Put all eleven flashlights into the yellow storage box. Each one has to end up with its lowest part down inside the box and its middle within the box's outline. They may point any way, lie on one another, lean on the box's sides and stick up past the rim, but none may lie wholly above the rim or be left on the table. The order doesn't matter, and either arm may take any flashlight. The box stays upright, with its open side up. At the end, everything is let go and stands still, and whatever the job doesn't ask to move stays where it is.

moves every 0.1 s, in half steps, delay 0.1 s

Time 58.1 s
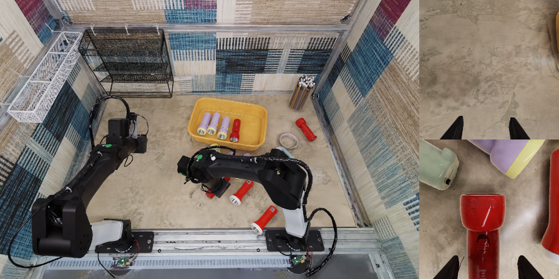C556 R511715338523595521574496433058 L434690378504571570600501493047

R496538513
R500538511
R506528509
R506516509
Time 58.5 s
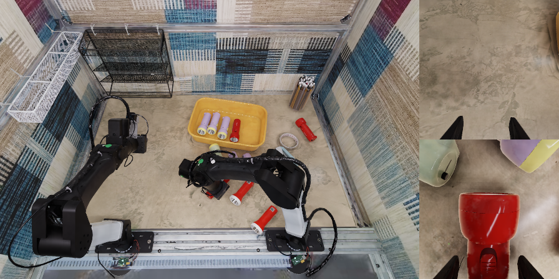C556 R510719338520595522575499434058 L434690378504571570600501493047

R506508506
R507506504
R508506503500500497460
R511506503499500496460
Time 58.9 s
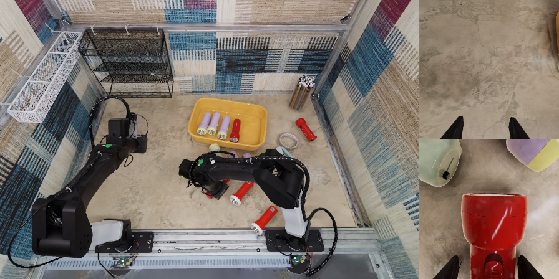C556 R510721339519596523575501434049 L434690378504571570600501493047

R511506503499500496460
R511504503499500496466
R511506503499500496466
R510504502499500496466
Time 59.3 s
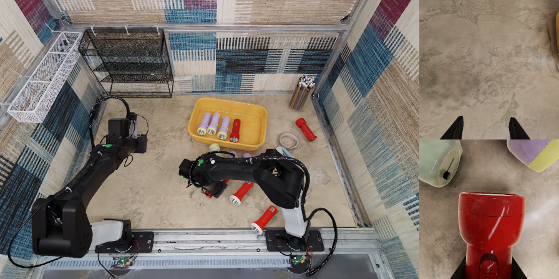C556 R510721339519596523575501434036 L434690378504571570600501493047

R510506502
R510506502
R510504502
R510506502
R510504502
R510504502
R510504502
R510506502
R510504502
R510504502
R510506502
R510504502
R510504502
R508490500
R506474497
R504432496
R500394497500498497490
R510364519501494499490
R526352536500488497490
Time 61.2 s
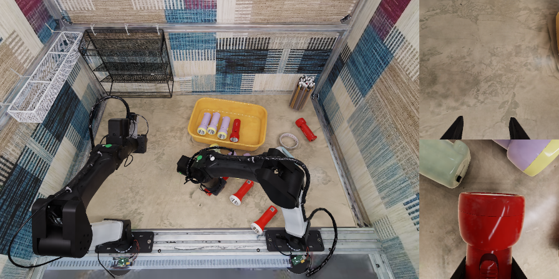C556 R509716339520595522575499434036 L434690378504571570600501493047

R556376569500480494490
R578406600497474491490
R592446623499466490490
R587466635499460493490
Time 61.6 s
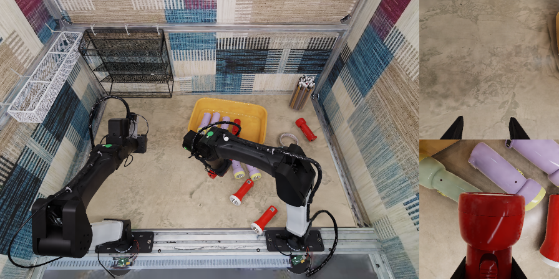C556 R515698353517596523578501438036 L434690378504571570600501493047

R577474642500454497490
R563474651503450500490
R553482658504448501490
R552494656503448500490
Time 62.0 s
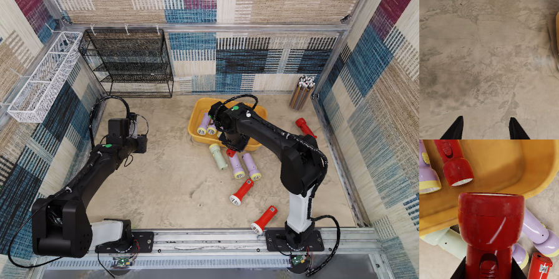C556 R531695376516596523586498449036 L434690378504571570600501493047

R549496648501450501490
R548492641503452503490
R533502614503458503490
R524518585501464501490
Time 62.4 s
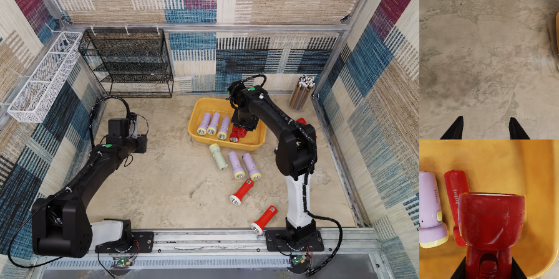C556 R542696400511596525594498465036 L434690378504571570600501493047

R509554547500474500490
R494578528501480501490
R487586518506486503490
R487586521507492504490
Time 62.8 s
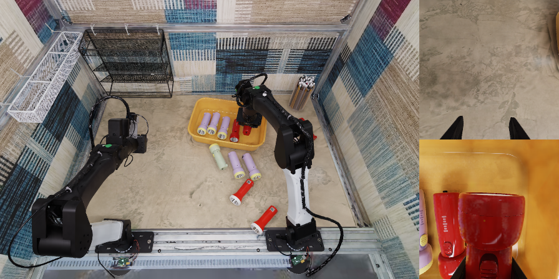C556 R546705405510597523597496476036 L434690378504571570600501493047

R486564528511496506490
R484544532514496506490
R484530530514498506490
R487524527511498506490
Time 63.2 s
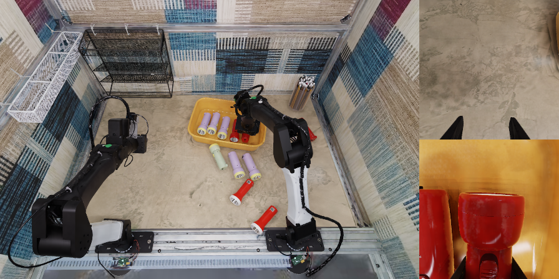C556 R546717405509597522597496478036 L434690378504571570600501493047

R490516521510498504514
R490508518507498504509
R491502514506498503508
R493500513
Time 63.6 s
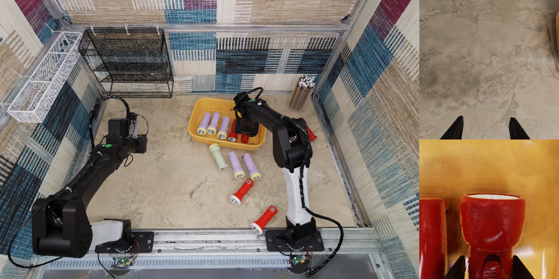C556 R545719406508596525598497478045 L434690378504571570600501493047

R493500513
R494500511
R494500511
R493502510
R491500511
R493502510
R493502510
R494502511
R493502510
R493502510
R493502510
R494502511
R494502511
R494502508
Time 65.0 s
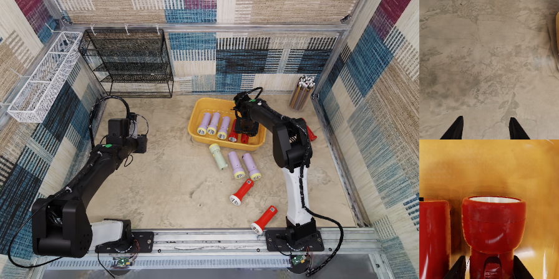C556 R545719407508596526598498478045 L434690378504571570600501493047

R494502508
R494500508
R496500507
R496502507
R493500507
R493500507
R494502506
R496500507
R496502507
R496502507
R496486507
R494472506
R494434506
R494398503
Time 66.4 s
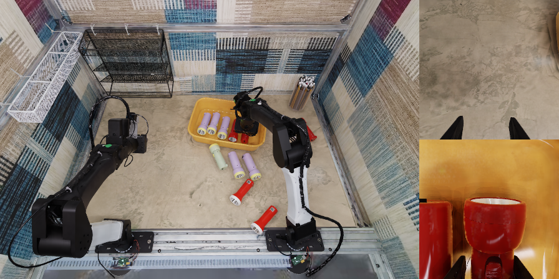C556 R545718407508596526598498478045 L434690378504571570600501493047

R499376482501504501500
R502370456497506500500
R507392410493514498500
R506408383494518497500
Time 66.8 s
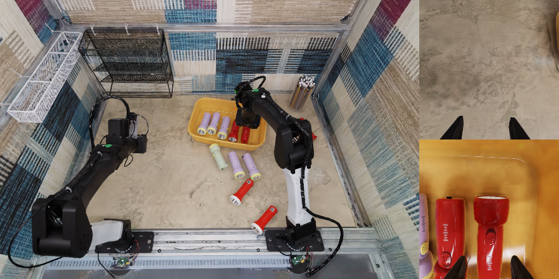C556 R545705406508596526597498477045 L434690378504571570600501493047

R508438350493524496500
R511462336494530494500
R513476333494536494506
R513480336496538493506
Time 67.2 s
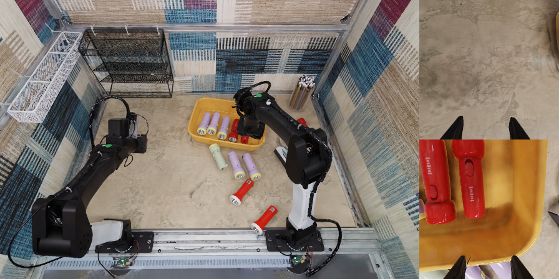C556 R545697386511597520595495470045 L434690378504571570600501493047

R515478340499540493506
R519480339499540493500
R522482336497542491500
R523484335497542491500
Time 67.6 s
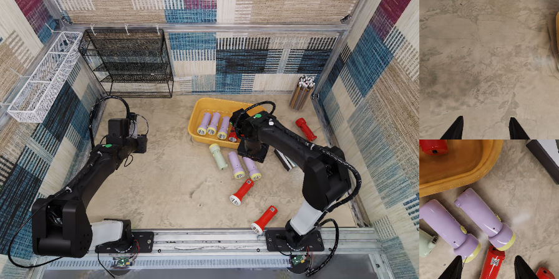C556 R546696357517598513589491455052 L434690378504571570600501493047

R526486332496544490500
R529490329493544490500
R532494338493544490500
R532500346492544491500
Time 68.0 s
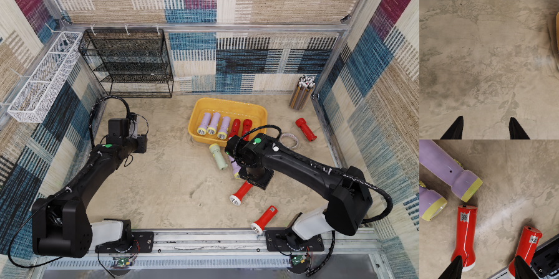C556 R547695331521597509581488443052 L434690378504571570600501493047

R536524373492540491500
R537544397493536493500
R533546434496528493500
R520538463500520497500
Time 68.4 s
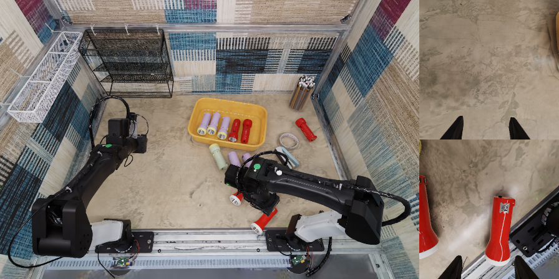C556 R551700312526597502572482433052 L434690378504571570600501493047

R506518486501514501500
R503506492503508503500
R502498493
R504498493
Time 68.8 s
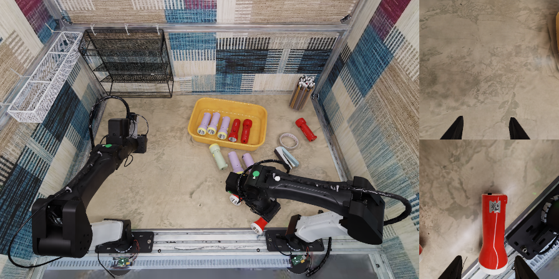C556 R552704310526597500568482429052 L434690378504571570600501493047

R507496493
R509496492
R510496493
R510496493
R510496493
R510496493
R510496493
R510496493
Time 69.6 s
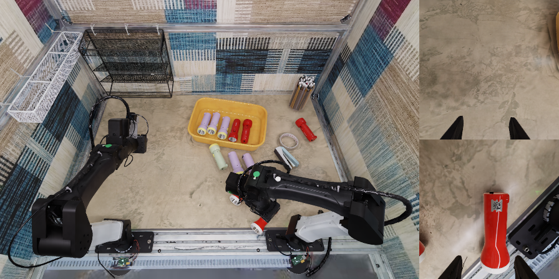C556 R551704310525597501567483428052 L434690378504571570600501493047

R509498492
R510498493
R509498494
R509498494
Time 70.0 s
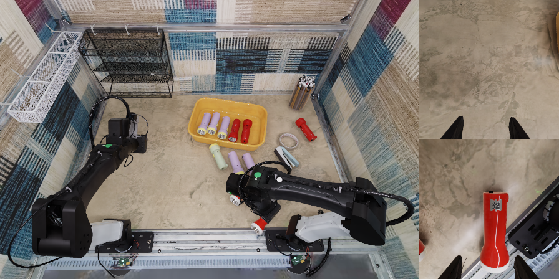C556 R551704310525597501567484428052 L434690378504571570600501493047

R509498494
R513512493
R517526492
R518550493
R513568496
R504566501
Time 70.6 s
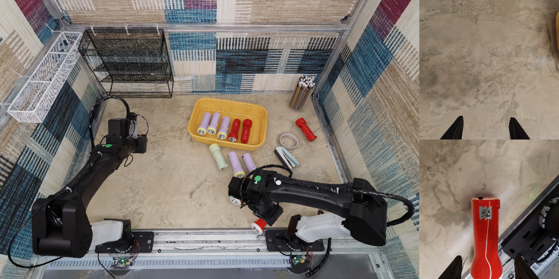C556 R555709308528596499567480428052 L434690378504571570600501493047

R497556506503498506500
R490542510501498507500
R491536508
R494524508
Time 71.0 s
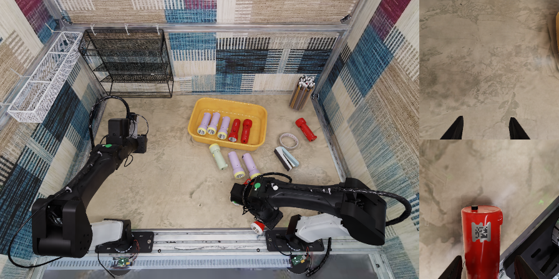C556 R557717307528596500567480428052 L434690378504571570600501493047

R494514506
R494506506
R497504503
R500504503500500500460
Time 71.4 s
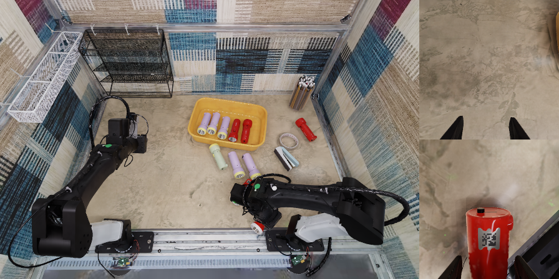C556 R556719307526597500568482428052 L434690378504571570600501493047

R501504501499500499460
R501504501499500499466
R501504501499500499467
R501504501499500499467
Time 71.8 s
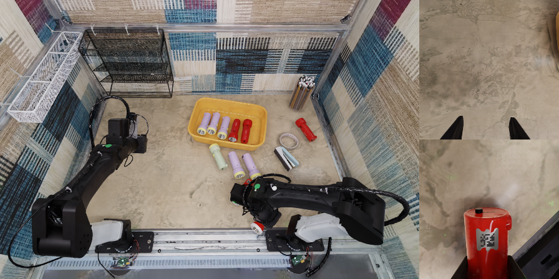C556 R556719307526597500568482428035 L434690378504571570600501493047

R501504501
R501504501
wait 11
R497488503
R496472504501500501490
R487434518504498504490
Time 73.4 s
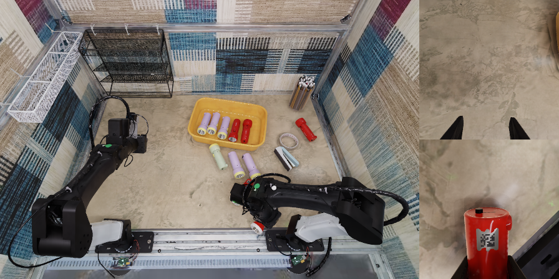C556 R556719307526597500568482429035 L434690378504571570600501493047

R481396529508496509490
R479366562514490511490
R490356585518484507490
R507370619517476497490
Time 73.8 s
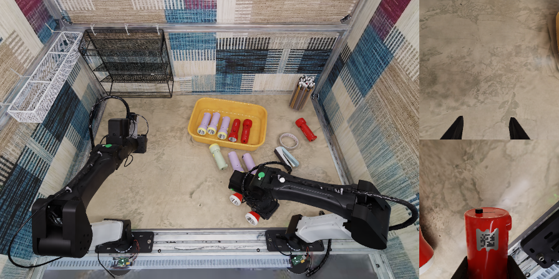C556 R549705315516599505569492428035 L434690378504571570600501493047

R511388640516466490490
R516426657512460483490
R515454661509454483490
R515474664509452486490
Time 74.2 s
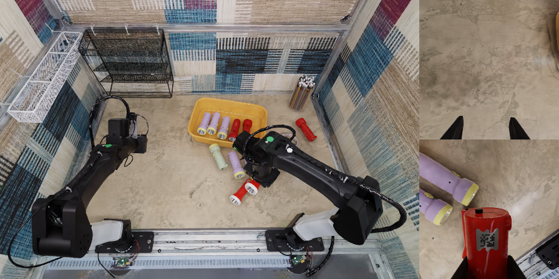C556 R549689338515598512574497433035 L434690378504571570600501493047

R506482673511452489490
R501482678514452492490
R496482682514452495490
R498480684516454496490
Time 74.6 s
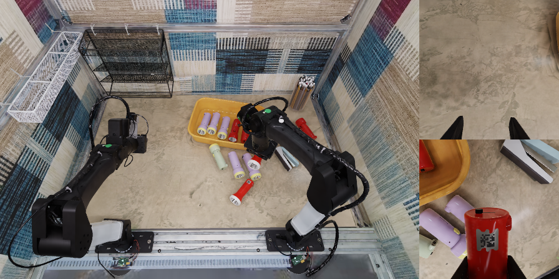C556 R551689359518597513583492445035 L434690378504571570600501493047

R499480685514456495490
R498482675513458496490
R497486665510460496490
R501510627504466496490
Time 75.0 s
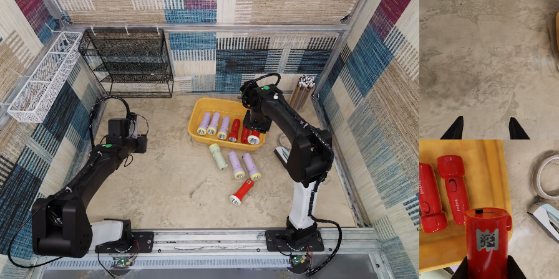C556 R552689392516596522592493463035 L434690378504571570600501493047

R503532598499470496490
R504566552487478496490
R501584533484484496490
R500584514486490497490
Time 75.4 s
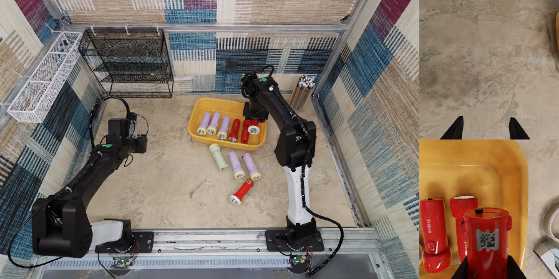C556 R553698407516597520596489474035 L434690378504571570600501493047

R500574511492494500490
R498554513
R497542517503498503490
R496532518
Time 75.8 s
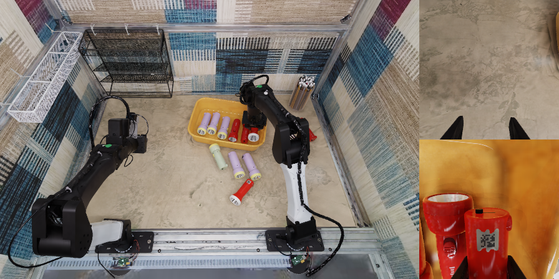C556 R554711405517598511596485478035 L434690378504571570600501493047

R494528520506498503490
R494518517506498503514
R494508517506498503510
R494502517506498503509
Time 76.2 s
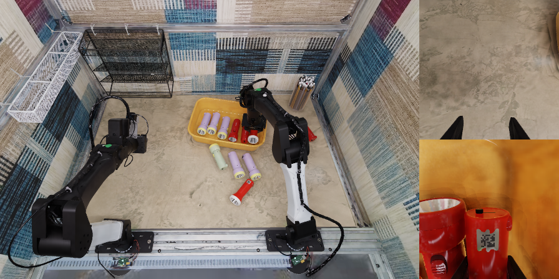C556 R555715406517598511597485478040 L434690378504571570600501493047

R494502514
R496502513
R496502513
R496502513
R494502511
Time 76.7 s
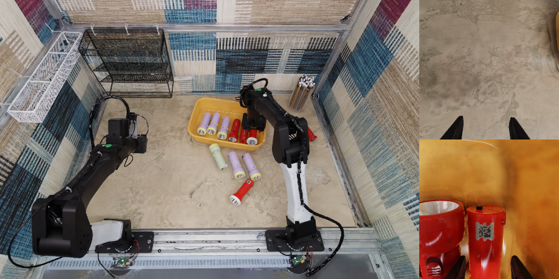C556 R555715406517598512597486479045 L434690378504571570600501493047

R494502511
R494502508
R496502510
R494502508
R494502508
R494502508
R494502508
R494502508
R494502508
R496502507
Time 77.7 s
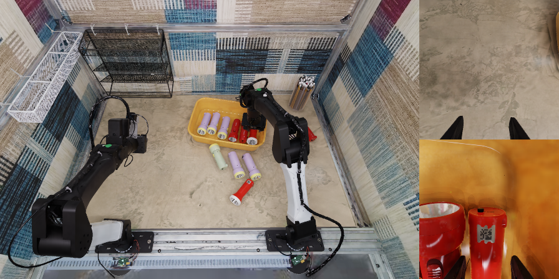C556 R554715407517598513597486479045 L434690378504571570600501493047

R497500506
R497496506
R499496504
R499496504
R499496504
R499496504
R497496503
R499496504
R497496503
R496480504
R496466504503502500500
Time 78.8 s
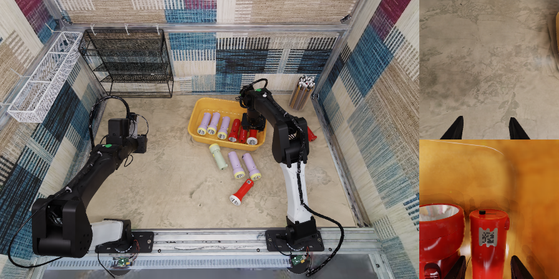C556 R554716407516598513597487479045 L434690378504571570600501493047

R493428504511500503500
R493400498517500503500
R488374479524496505500
R476342467532492507500
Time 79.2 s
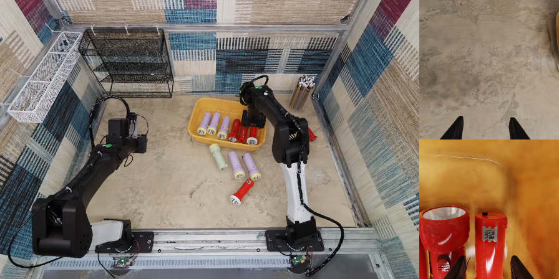C556 R554712409515598515597488479045 L434690378504571570600501493047

R457352436535482510500
R440382419535474510500
R428432392534466509509
R418460384538460510509
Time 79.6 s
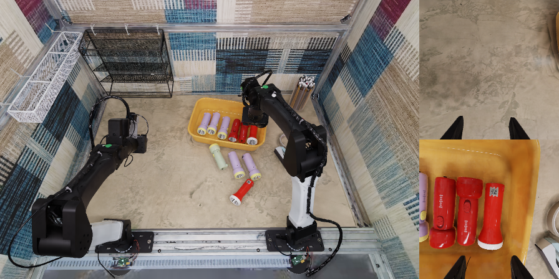C556 R549693397509595529599495486046 L434690378504571570600501493047

R414470380542456515511
R412462387548456518506
R408462400548458520500
R406472407545460518500
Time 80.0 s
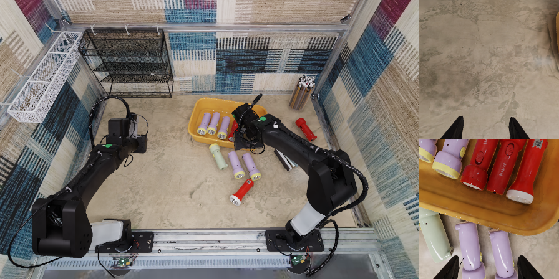C556 R539693374499592539600498508058 L434690378504571570600501493047

R412500438535466513500
R418526462527472507500
R433542503518482504500
R443552525514488500500
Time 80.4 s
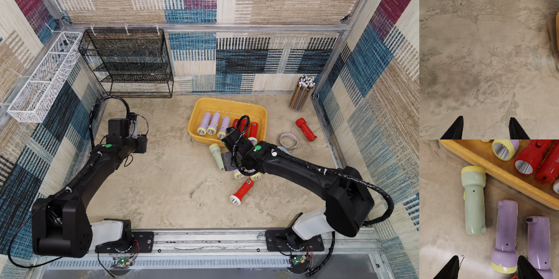C556 R525696358483586548595502530058 L434690378504571570600501493047

R459542538511494500500
R470526535511498503500
R480500525511498506500
R487488518511500506500
